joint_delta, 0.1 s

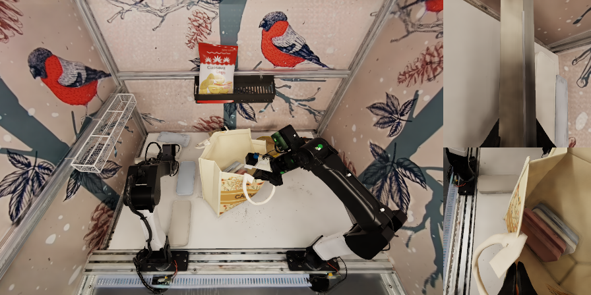R joints 34 84 98 -77 -30 -47, 218 -59 300, 4 64 -77, 100 -3 2, 4. L joints 2 113 63 5 -31 -90, 477 405 58, 58 54 -61, 72 1 69, 27. Camera -124 58 887, 64 1 -77, 0 -100 -1

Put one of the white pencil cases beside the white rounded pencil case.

R500500500500500500496 L496501496510506505494
